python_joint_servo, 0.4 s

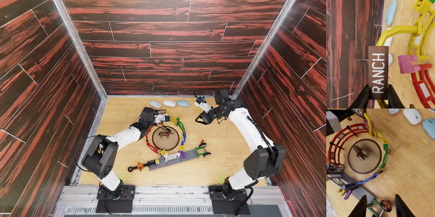R joints 11 92 88 -62 -28 -28, 348 -163 235, 27 52 -81, 72 -66 -19, 44. L joints -28 95 55 13 -8 71, 434 97 172, 83 -30 -46, -51 -9 -86, 25. Camera -114 51 911, 62 0 -78, 0 -100 0
right.servo_j([0.184, 1.612, 1.536, -1.079, -0.491, -0.484])
right.gripper.move(0.044)
left.servo_j([-0.494, 1.656, 0.966, 0.219, -0.131, 1.245])
left.gripper.move(0.025)

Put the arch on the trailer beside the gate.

right.servo_j([0.359, 1.842, 1.674, -0.960, -0.820, -0.750])
right.gripper.move(0.043)
left.servo_j([-0.687, 1.401, 0.654, 0.524, -0.168, 1.575])
left.gripper.move(0.012)
